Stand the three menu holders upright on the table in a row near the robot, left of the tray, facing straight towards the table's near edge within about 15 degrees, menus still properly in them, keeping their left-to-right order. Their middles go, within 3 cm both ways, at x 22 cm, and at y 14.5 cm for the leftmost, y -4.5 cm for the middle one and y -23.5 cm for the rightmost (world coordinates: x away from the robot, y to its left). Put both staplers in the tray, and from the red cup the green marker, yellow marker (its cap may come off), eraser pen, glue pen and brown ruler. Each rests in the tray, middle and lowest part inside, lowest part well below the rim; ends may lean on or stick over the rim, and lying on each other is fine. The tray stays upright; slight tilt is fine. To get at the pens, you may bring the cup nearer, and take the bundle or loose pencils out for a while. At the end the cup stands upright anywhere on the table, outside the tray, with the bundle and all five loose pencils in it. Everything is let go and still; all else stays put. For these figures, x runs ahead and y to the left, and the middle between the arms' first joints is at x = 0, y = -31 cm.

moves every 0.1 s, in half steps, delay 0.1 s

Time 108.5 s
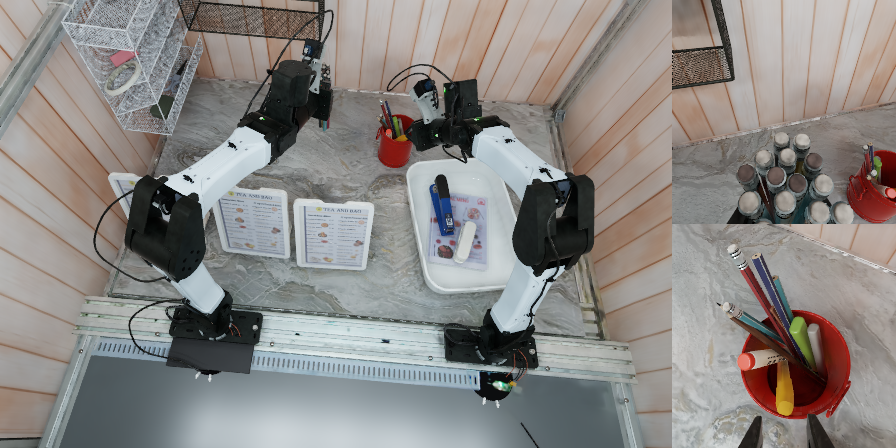C563 R550695414463572559589509545026 L495662418531534589594504465031

R500506502 L453530493500526498490
L463526492500524498490
L477524492500522498490
L487524491500520498490
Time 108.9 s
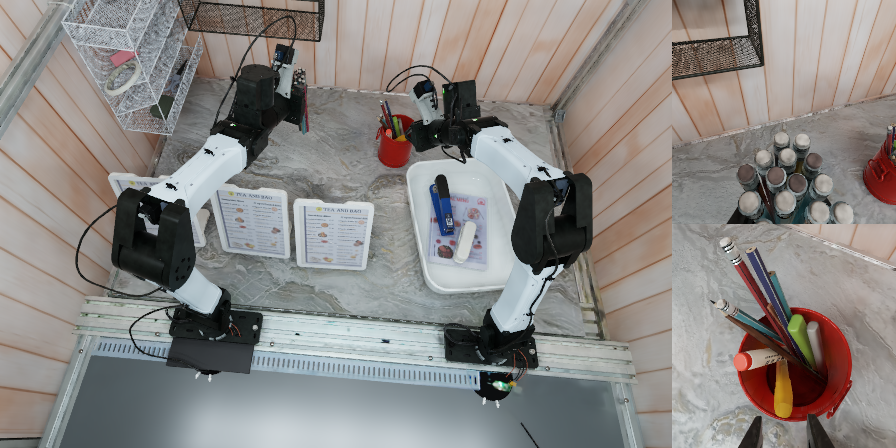C563 R550696415463572559589510544026 L484665417537533587592504460031

L491524493500520498490
L491524493500516498490
L493522495498514498490
L495520494498514498490
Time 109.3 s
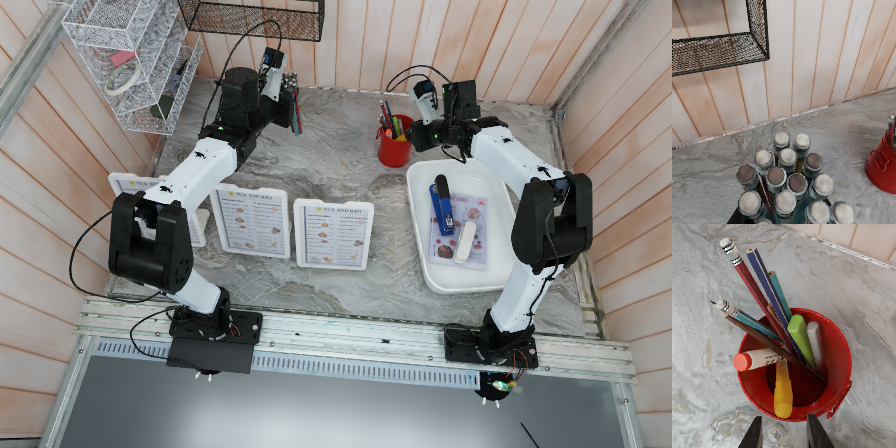C563 R550696415463572559589510544026 L480666416540533585590504456031

L498518496498512498490
L495520494498512498490
L495522494498512498490
L500522496498510498490
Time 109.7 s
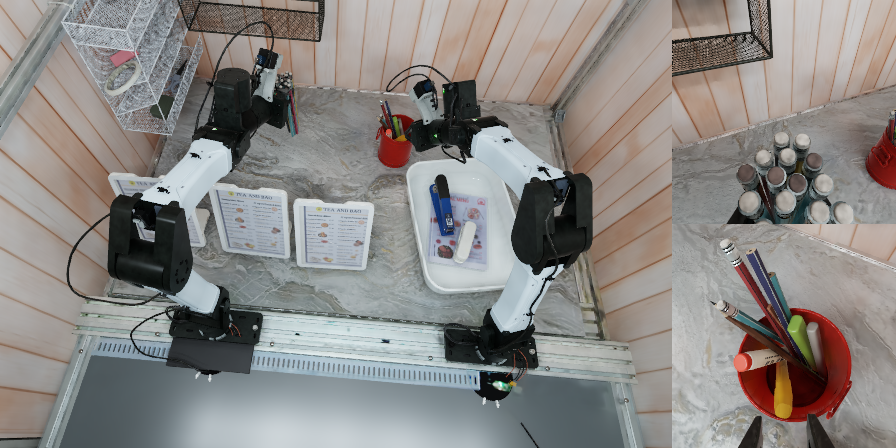C563 R550696415463572559589510544026 L477666416542532585589503454031

L504520498498510498490
L510518497496508498490
L510518497496508498490
L508518497496506498490
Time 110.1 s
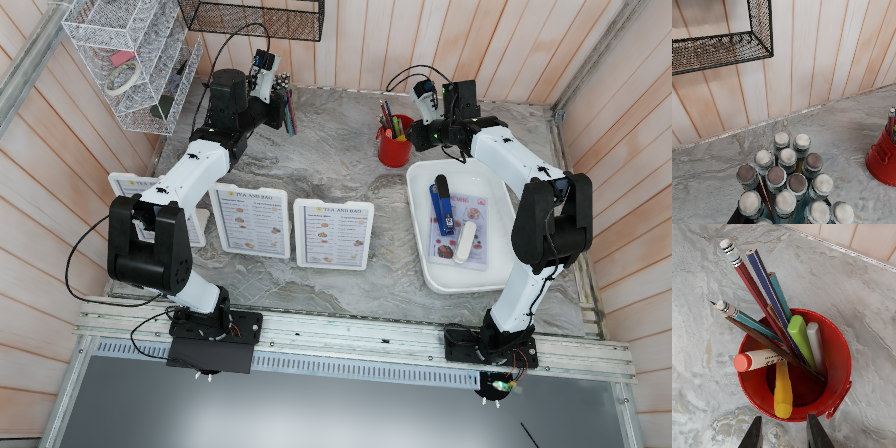C563 R550696415463572559589510544026 L477666416543532584588503453031

L508520497496506498490
L506518499496506498490
L504516500
L502512502
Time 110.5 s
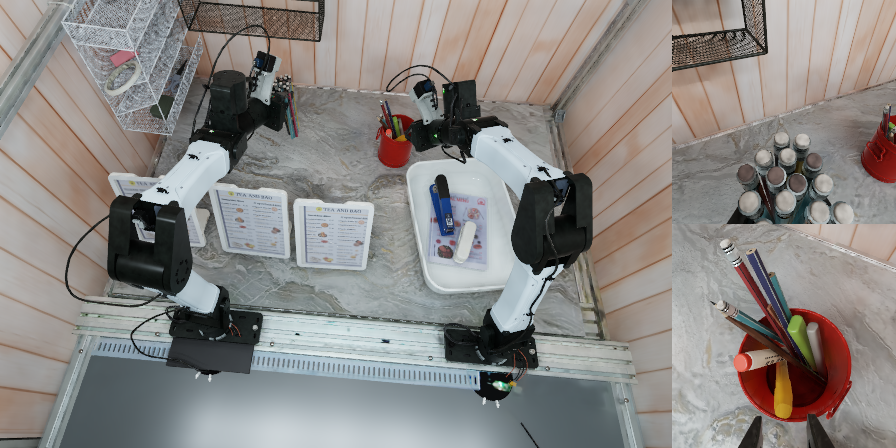C563 R550696415463572559589510544026 L477667415546532583587502451031

L502512504
L500512504
L500510504
L500510504
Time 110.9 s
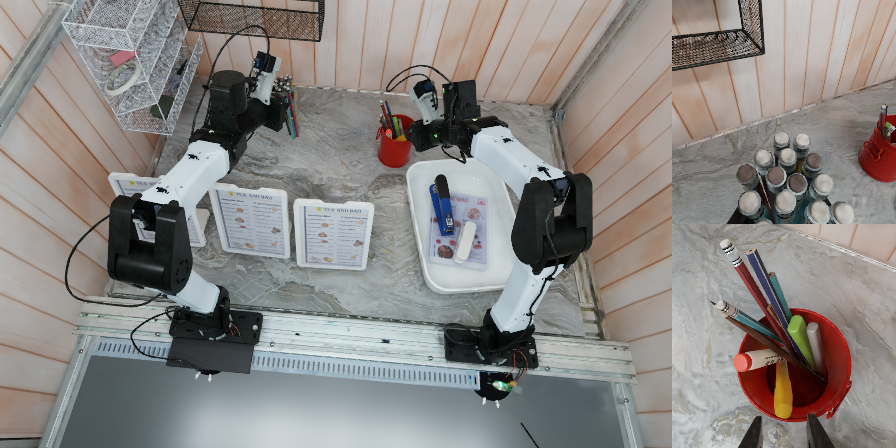C563 R550696415463572559589510544026 L478668415547532583587502450031

L498506502
hold
hold
hold
